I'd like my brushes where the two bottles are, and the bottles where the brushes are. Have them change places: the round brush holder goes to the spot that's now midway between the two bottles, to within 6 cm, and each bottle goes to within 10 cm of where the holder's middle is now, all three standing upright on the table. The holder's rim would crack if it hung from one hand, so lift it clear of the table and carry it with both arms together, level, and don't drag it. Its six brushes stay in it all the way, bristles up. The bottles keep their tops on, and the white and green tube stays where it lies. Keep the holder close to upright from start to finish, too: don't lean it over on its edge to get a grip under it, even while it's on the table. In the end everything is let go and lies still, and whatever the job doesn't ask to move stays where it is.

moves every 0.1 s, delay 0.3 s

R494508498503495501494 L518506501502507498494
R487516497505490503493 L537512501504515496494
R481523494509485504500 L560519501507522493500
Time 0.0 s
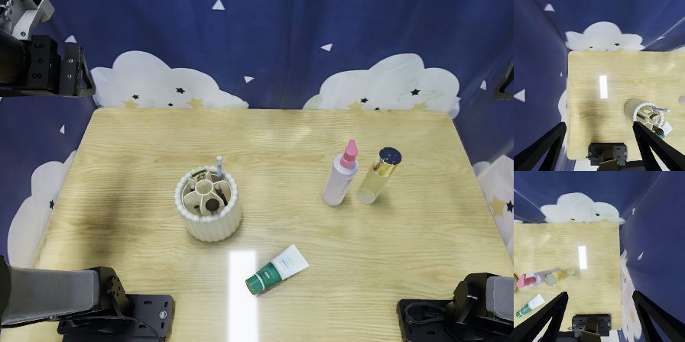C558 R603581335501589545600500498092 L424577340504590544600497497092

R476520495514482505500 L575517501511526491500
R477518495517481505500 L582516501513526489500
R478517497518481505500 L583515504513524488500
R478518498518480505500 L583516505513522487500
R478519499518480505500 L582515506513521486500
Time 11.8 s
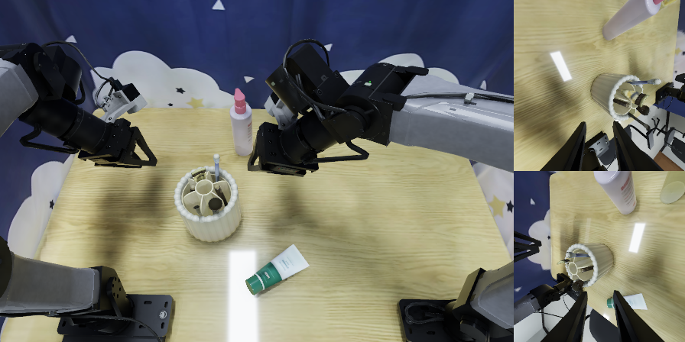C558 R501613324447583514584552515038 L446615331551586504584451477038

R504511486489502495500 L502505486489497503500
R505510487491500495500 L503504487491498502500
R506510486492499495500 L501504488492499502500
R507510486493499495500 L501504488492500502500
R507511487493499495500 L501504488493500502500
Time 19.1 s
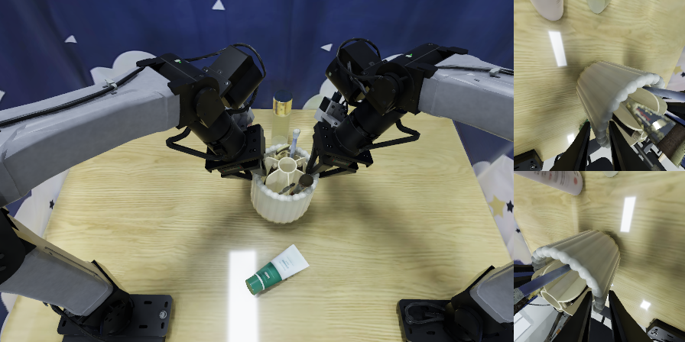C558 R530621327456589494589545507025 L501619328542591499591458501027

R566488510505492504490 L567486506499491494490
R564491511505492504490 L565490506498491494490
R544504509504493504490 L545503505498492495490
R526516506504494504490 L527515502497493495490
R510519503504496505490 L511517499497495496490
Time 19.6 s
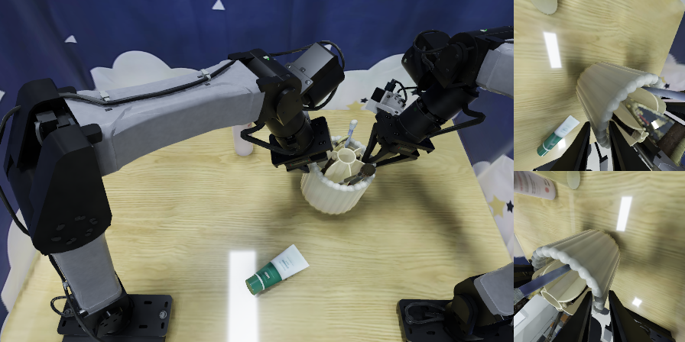C558 R558621332456589491589545512025 L528619332543590504590457507027

R504519502505497505490 L505518499498497496490
R503511505506498504490 L504510502498497496490
R503503506506498504490 L504503503499498495490
R503498506506498504490 L504497503499498495490
R503497505506499504490 L504497503499498495490
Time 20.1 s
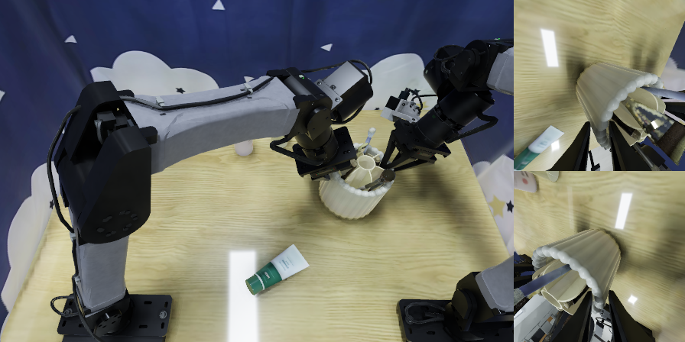C558 R566628333456589487588545514025 L536626331543590504589457511027

R503497504506499504490 L503496502498498495490
R503496504505499504490 L503496502498498495490
R502500504505499504490 L503500502498498496490
R502504503505499503490 L503504501498498496490
R502507503504499503490 L502507501498498496490
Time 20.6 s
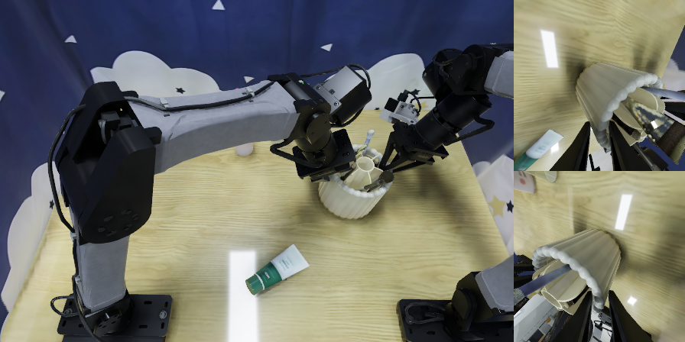C558 R566629333456589488588546516025 L537627332543590505589456511027

R502508503504499503490 L502508501498498496490
R502507503504499503490 L502507501498498497490
R501507502504499503490 L502507501498499497490
R501507501503499502490 L502506500498499497490
R501507500502499502490 L502506500498499497490
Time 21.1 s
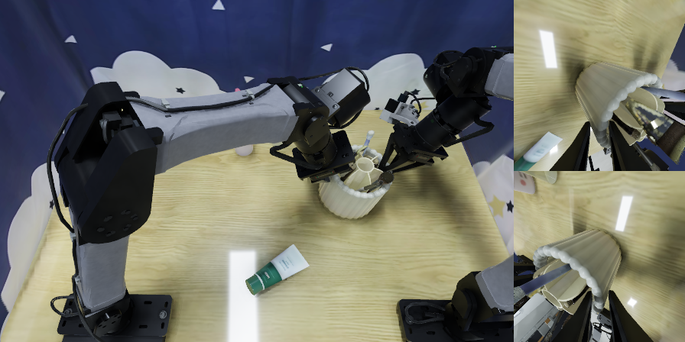C558 R566630334455589489587546516025 L537628332544589506589455511027

R501507500502499502490 L502506500498499497490
R501507500502499502490 L502506500498499498490
R501507500502499502490 L501506500498499498490
R501507500502499502490 L501506500498499498490
R501507500502499502490 L501506500498499498490
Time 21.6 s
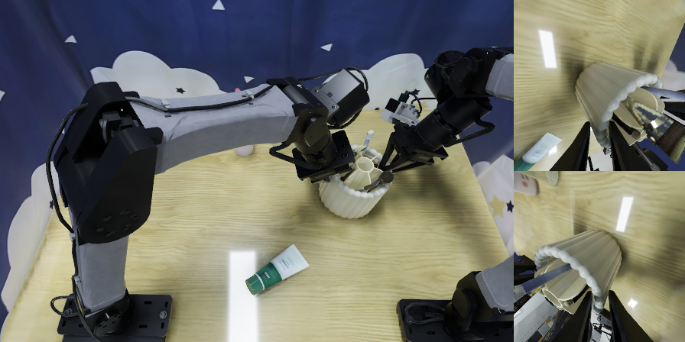C558 R567630334454588490587547516025 L537629332545589506589455511027

R501507499 L501505499
R501507499502499501490 L501505499
R501507499502498501490 L501505499
R501508499 L501505499
R501507499 L501505499
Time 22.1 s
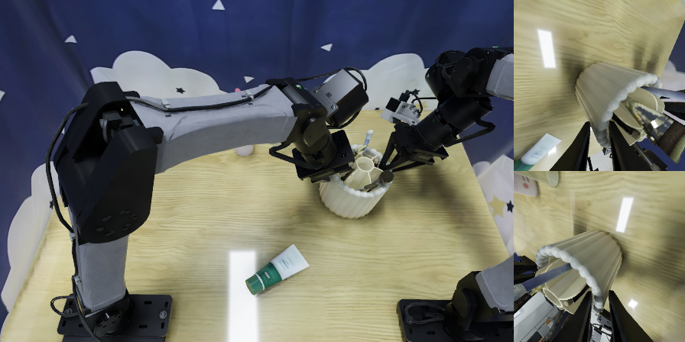C558 R567630334454588490587547516025 L537629332545589506588454512027

R501507499502498501490 L501505499
R501507499502498501490 L501505499
R500507499502498501490 L500505499
R500507499502498501490 L500505499
R500504500502498501490 L500502499
R500500500502498501490 L500500500
R500500500502498501514 L501500500498500499514
R500500500502498501513 L501500500498500499512
R500500500502499501511 L501500499498500499509
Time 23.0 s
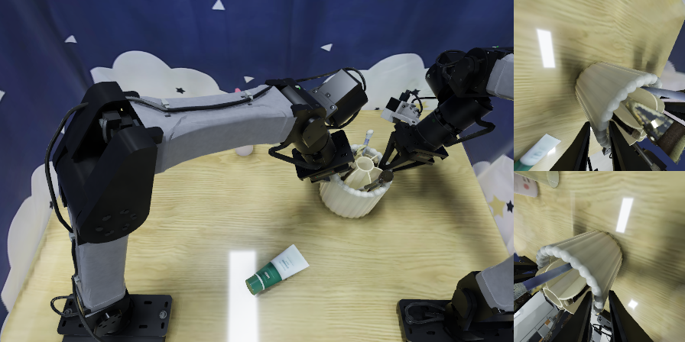C558 R567630334454588490587547516025 L537629332546589506588454512027

hold
L502500499
L502499499
R506481502 L494482499
R512463503 L487464499
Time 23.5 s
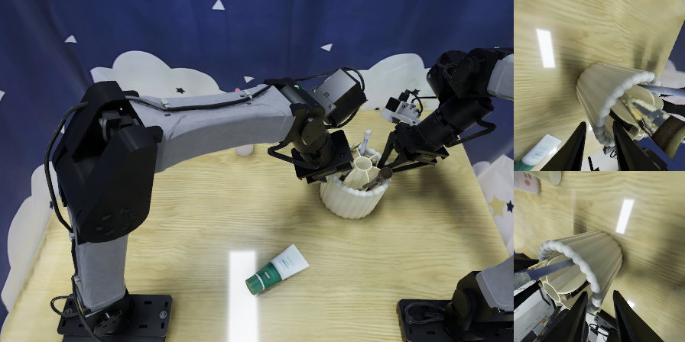C558 R567631334454588490586547520037 L537629332546589505588454511038

R524447506503500502540 L473449498502500500540
R532439507506496503540 L462432498506502498540
R514453506511488506529 L457434504516507497529
R490469506515482509509 L455447511523512498509
R462485514519477511505 L445473519527515502505
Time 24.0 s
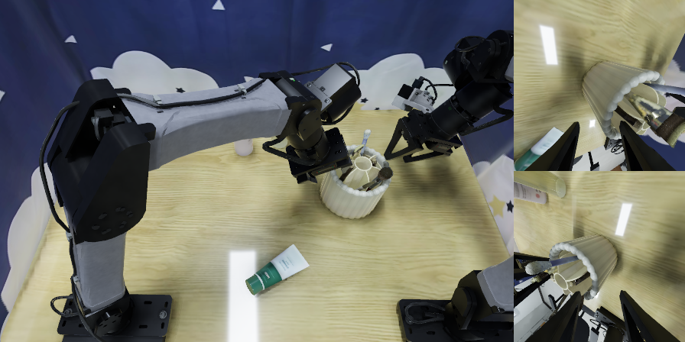C558 R573622338453588495586547519066 L532626332544590503589456513066

R446490527523475512500 L438491528530516504500
R437495542528475513500 L432495537533517503500
R435501552530477514500 L432488541536518500500
R438506557531478514500 L436483541539520498500
R440506560532479515500 L441484538540522498500
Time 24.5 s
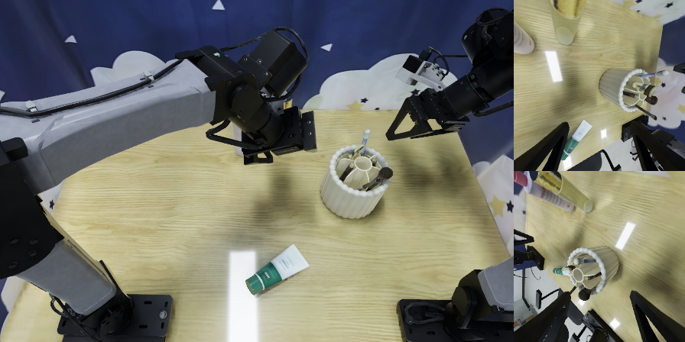C558 R568614344445583502575548546085 L511614336546587516589454492085

R444505556533478515500 L453486533540524498500
R446503552534478515500 L463488530539525498500
R450500545536477516500 L479487528540525498500
R452497540537477516500 L490486527541525498500
R458496531535478515500 L505483525540524498500
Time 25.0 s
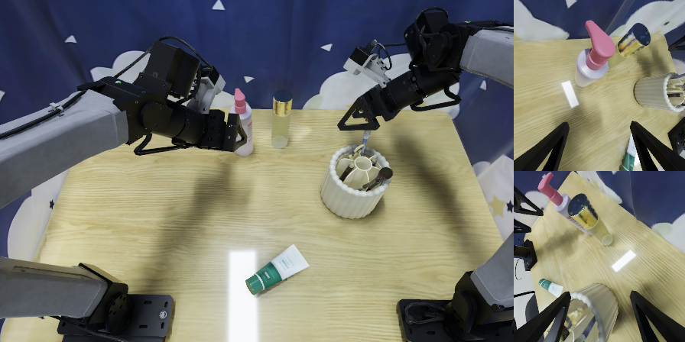C558 R547622360431572509551540576085 L480618348548579537586465463085

R463498522532479514500 L513480524538521497500
R470498514526483512500 L517478522533517497500
R475499509521485510500 L516481519527513497500
R479498506516489508500 L513484516521510498500
R482498504512491506500 L511485513517507498500
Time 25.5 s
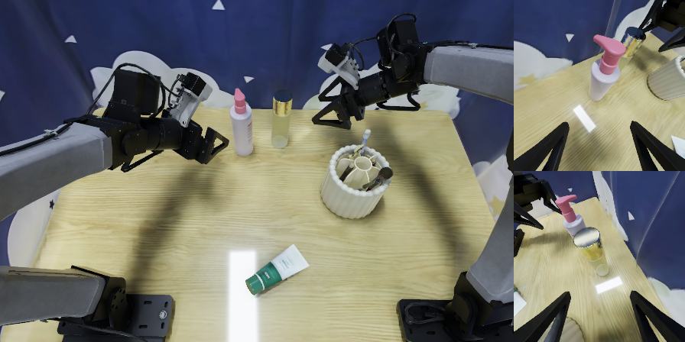C558 R534625372419557513526515595085 L474622354559564549574483435085

R485498502509493505500 L508485510513505498500
R488499501506494504500 L506487506509503498500
R489500500504496503500 L505488504507503498500
R490501500502497502500 L504490503505502498500
R491501500502497502500 L504491503505502498500
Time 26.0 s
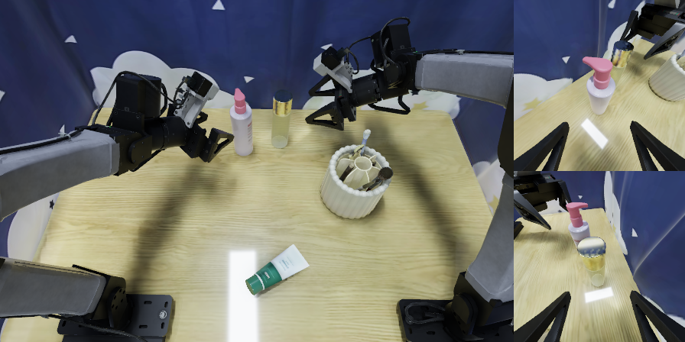C558 R530625374414549513516502599085 L477621358564555554567494426085

R492501499501497502500 L503493502504501499500
R495500500 L502495501
R498498501 L501497501
R499497501 L501498500
R500498501
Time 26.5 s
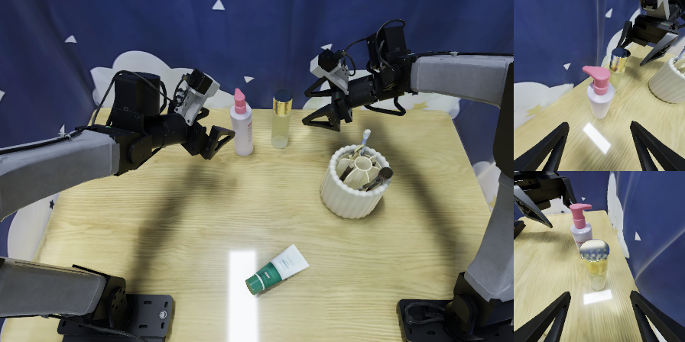C558 R528626374413548511513501599085 L478619359565552555566497425085

R500498501
R500498501
R500498501
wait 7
R485508501500498500500 L514508511500502499500
R470518500500496501500 L529517522501504499500
R460525501500496501500 L537522530501505498500
R459527502499497500500 L538517533502503498500
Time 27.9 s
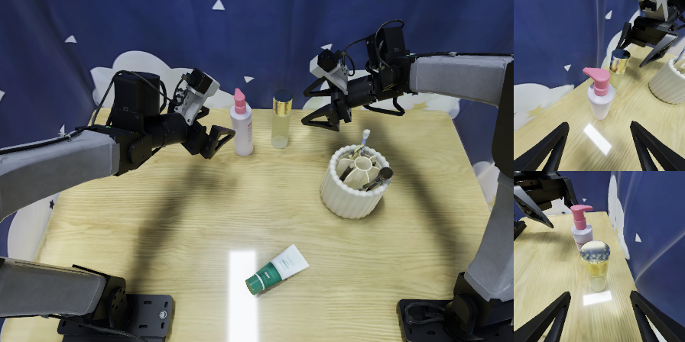C558 R528626374412547511513500599085 L478619359566551556566497425085

R469519507 L530503532505500497500
R478511512502503500500 L524497529506498497500
R490505513502505500500 L515495522505498497500
R497503512501505499500 L508496516503497498500
R501503510500505499500 L505496512502497498500
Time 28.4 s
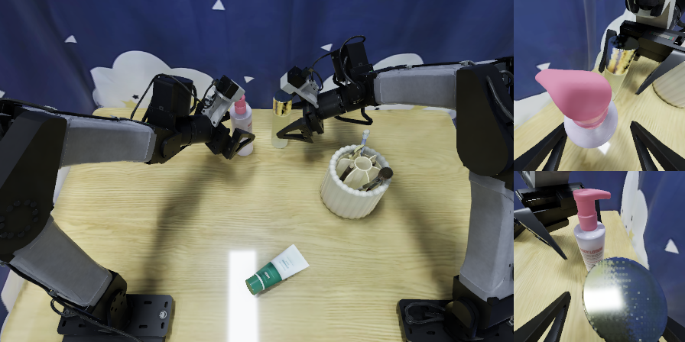C558 R512634372411546502503501600085 L489629366569553549560496420085

R502504509500504498500 L504496511502498499500
R502505507500504498500 L504496510
R503505507500504498500 L504497509
R502505506500504498460 L504498507501498499460
R502504504499503499460 L502500504500499499460
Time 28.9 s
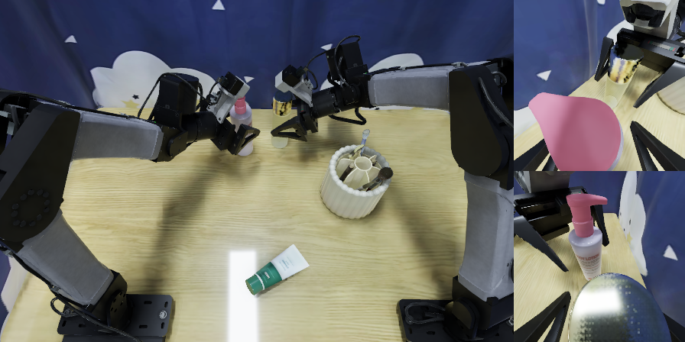C558 R510634373411545504504499600085 L491629368569551551561497421085

R502504502499502499460 L501501502500499500460
R501503500499500500473 L500501501499500500471
R501502499500500500477 L500501500500500500472
R501502499500500500478 L500501500500500500472
R501502499500500500478 L500501500500500500472
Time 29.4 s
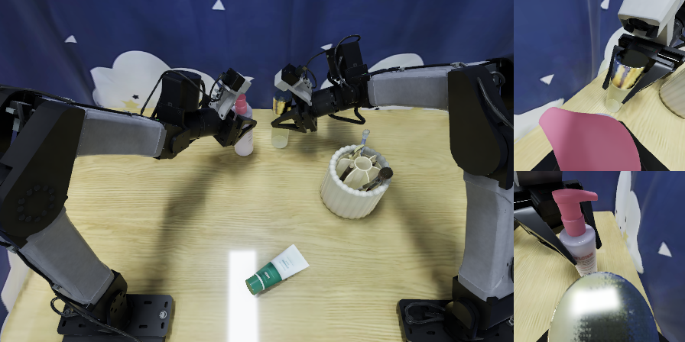C558 R511635375412546507508499600043 L492628370569550553562497422048

R501502499
R501502499
R500502498
R500502498
R500502498
R501502498
R501502498
R501502497
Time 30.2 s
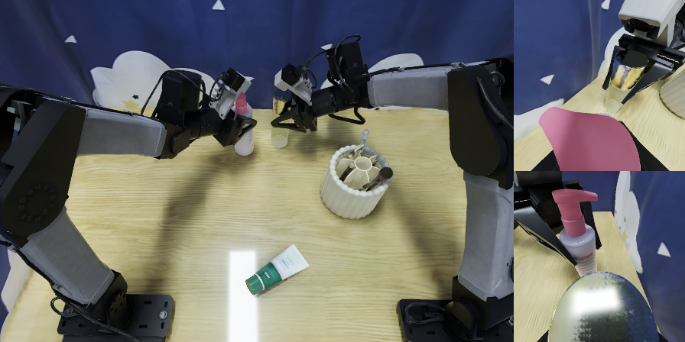C558 R511635375411546508508499600042 L492628371569549553562497422048

R500502497
R501502497
R501502498
R501502498
R501502497
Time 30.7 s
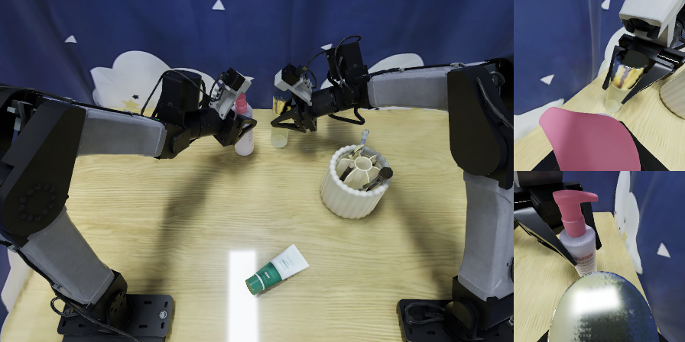C558 R510635375411545508508499600042 L492628371569549553562497422048

R501488498 L500486499
R501474498 L500473499
R487467484498501499490 L485466490
R472459470499503499490 L469459480
R460461454500505500490 L457461468503501499490
R450461445502505502490 L450470460504501498490
R451462448505507505490 L455485450502503498490
R456462455507511506490 L463494443501505498490
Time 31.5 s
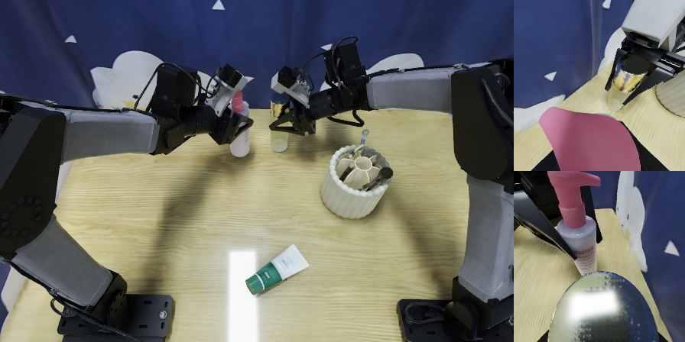C558 R508634370414550507510502600042 L488624368567553552563496423048

R463462458508513508490 L472493439502506498490
R466463456508513508490 L477490437503506498490
R471467455507513509490 L483493436503505497490
R475471455506513509490 L487499435502505497490
R482483473505512509490 L494516451501505497490
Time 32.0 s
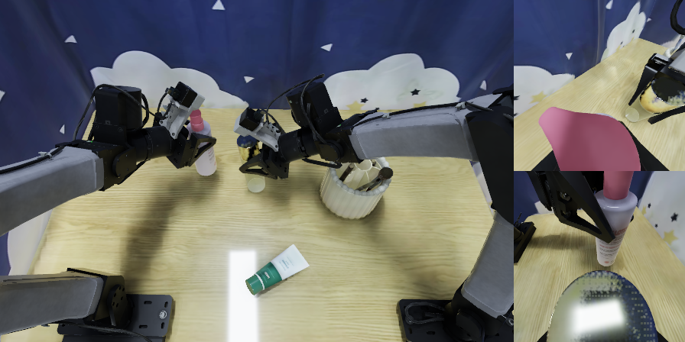C558 R492634341416554508512504599042 L470621350565553555566497425048

R488495491504510509490 L498528467499505498490
R493501507504509508490 L501529483499504498490
R496507510502507506490 L502519493503503498490
R496507510501506503490 L502507498505503498490
R499506509500505501490 L500506496502502498490
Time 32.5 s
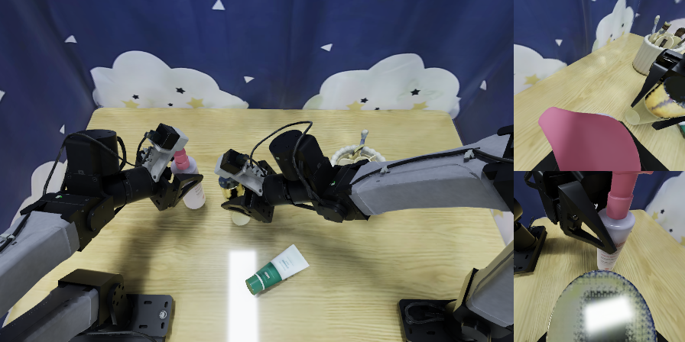C558 R485634322415550516518499598042 L465627332566553553565496424048

R501507507500505499490 L499505495
R502507506500504498490 L499506493
R502507506499504498490 L498507493
R502507506499504498490 L498507493
R502507506499504498540 L498507493498501500538
